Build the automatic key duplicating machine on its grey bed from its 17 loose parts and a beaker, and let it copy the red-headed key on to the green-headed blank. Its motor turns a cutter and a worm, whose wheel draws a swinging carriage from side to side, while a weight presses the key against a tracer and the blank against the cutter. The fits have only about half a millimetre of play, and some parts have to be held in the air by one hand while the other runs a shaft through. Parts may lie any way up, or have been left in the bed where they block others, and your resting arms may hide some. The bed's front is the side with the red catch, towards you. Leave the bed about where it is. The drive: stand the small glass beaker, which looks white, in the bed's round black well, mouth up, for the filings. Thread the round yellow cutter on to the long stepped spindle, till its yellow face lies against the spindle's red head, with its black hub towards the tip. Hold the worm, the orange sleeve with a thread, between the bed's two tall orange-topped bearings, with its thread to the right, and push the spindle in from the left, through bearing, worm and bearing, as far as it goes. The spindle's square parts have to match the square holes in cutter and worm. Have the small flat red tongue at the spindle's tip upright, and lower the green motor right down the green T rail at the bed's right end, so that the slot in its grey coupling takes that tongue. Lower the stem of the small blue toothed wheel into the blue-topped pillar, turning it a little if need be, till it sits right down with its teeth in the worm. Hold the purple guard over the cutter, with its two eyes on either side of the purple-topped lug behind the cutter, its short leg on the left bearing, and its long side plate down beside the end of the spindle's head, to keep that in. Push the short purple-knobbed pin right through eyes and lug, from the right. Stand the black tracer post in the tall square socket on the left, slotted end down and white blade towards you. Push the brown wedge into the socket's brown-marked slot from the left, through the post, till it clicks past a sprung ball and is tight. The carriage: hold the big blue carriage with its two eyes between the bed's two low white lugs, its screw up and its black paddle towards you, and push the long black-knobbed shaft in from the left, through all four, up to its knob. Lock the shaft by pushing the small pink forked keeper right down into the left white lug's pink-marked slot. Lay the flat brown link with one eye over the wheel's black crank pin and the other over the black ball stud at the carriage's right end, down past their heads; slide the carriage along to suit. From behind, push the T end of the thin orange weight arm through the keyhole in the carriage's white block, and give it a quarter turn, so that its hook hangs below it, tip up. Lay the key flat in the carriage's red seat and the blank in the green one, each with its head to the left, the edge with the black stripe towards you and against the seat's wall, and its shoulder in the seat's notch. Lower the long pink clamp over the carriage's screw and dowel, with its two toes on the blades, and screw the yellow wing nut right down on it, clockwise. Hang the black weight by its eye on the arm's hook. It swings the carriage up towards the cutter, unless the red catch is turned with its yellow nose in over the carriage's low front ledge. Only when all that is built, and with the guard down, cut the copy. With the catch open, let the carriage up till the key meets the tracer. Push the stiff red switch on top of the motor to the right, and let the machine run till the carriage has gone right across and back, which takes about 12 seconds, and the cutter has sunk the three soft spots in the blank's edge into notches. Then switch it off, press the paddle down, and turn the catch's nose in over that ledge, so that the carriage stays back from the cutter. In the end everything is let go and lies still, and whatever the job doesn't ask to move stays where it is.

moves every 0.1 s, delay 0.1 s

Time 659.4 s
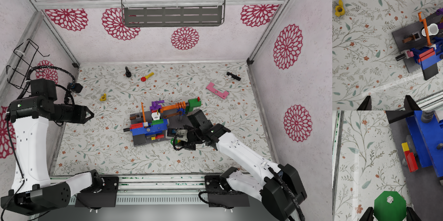C564 R506696303434575500500500600033 L419661322529589535595477479038

R464517491505486511490
R462522489504486510490
R470525489503489509490
R478523492503492508490
R484519493502495508490
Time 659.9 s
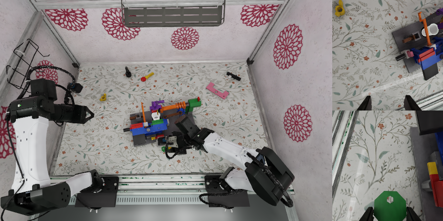C564 R497707298433573491485499599033 L419661322529589535595477479038

R486515495502496507490
R487508496502497507490
R491505497501497506490
R494505496500498505490
R496507495499498504490
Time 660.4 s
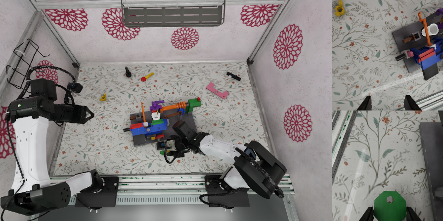C564 R495714296432572489482498598033 L419661322529589535595477479038

R497508493498498503490
R497507493498498503490
R497506493498498504490
R497506493498498503490
R497505493498498504490
